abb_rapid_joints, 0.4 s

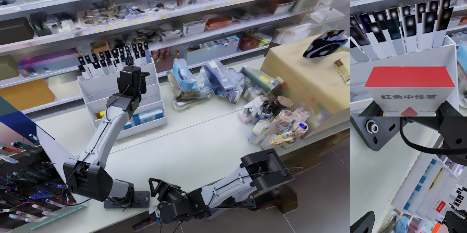R joints 108 77 27 6 55 -75, 45 85 105, 65 64 -40, -1 54 84, 92. L joints -15 80 78 -25 -26 -6, 425 194 327, 89 22 -40, 19 -97 -11, 64. Camera -154 2 886, 56 1 -83, -1 -100 -2
T_ROB_R: MoveAbsJ [107.8,77.4,26.7,6.5,54.7,-74.7], vmax, fine, tool0;
T_ROB_R: g_MoveTo 92.2;
T_ROB_L: MoveAbsJ [-14.8,79.5,77.6,-24.8,-26.2,-5.7], vmax, fine, tool0;
T_ROB_L: g_MoveTo 63.8;

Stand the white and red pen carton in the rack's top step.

T_ROB_L: MoveAbsJ [-12.5,82.1,80.7,-17.6,-29.9,-8.6], vmax, fine, tool0;
T_ROB_L: g_MoveTo 23.9;
